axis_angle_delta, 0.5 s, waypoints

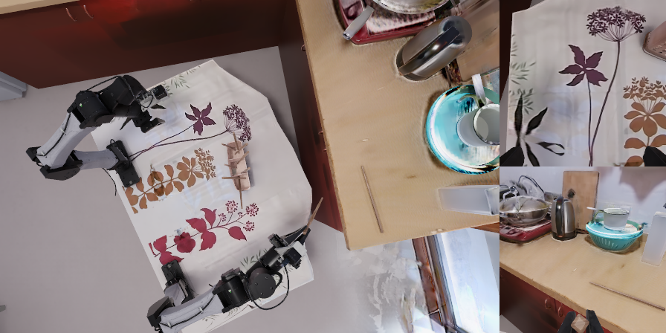R 524 -217 467, 96 28 -8, 28 -96 2, 9. L 273 324 307, 45 -1 -89, 0 -100 1, 92. Camera 439 -45 1285, 3 6 -100, 90 -44 0

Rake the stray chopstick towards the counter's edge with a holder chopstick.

right position: 5.3 -4.9 -0.6; rotation: 0.24 -0.89 -0.40 8.2; gripper: 0.0
left position: 0.0 0.0 0.0
